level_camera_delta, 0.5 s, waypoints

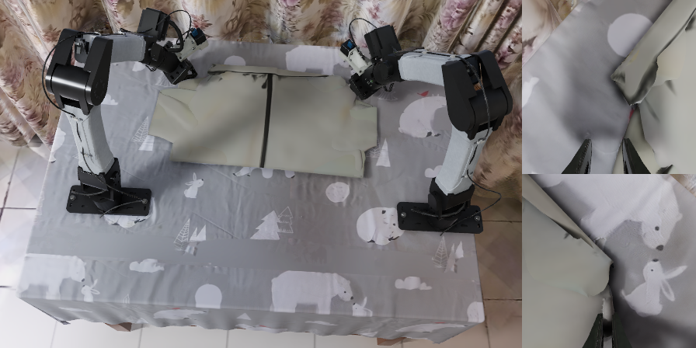R 258 1121 794, -29 89 35, 77 0 64, 9. L -188 1118 843, 47 82 31, 54 0 -84, 29. Camera 1144, 0 90 43, 100 0 0

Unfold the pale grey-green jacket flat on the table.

R500500500500499500491 L499505497497499502501
